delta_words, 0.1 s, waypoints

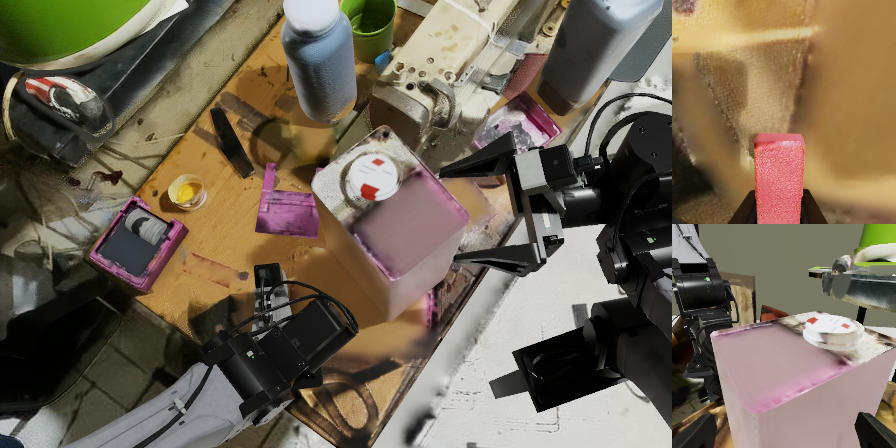R 86 637 210, -99 0 -11, -11 -1 99, 89. L -119 839 93, -3 97 25, 99 0 11, 25. Camera 853, -6 95 30, 100 6 0

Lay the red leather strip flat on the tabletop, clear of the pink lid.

R away 1 cw 1 open 1 L left 2 down 1 tipleft 1 open 21
